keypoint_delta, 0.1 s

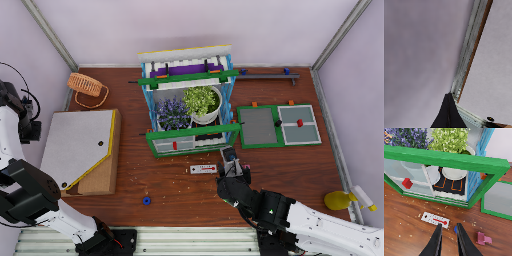R 96 717 210, -27 54 80, 95 -2 33, 22. L -560 705 283, -43 90 -7, 89 43 14, 0. Camera 875, -1 91 42, 100 1 0

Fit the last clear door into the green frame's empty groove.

R534490507514534478504532477 L500500500500500500500500500
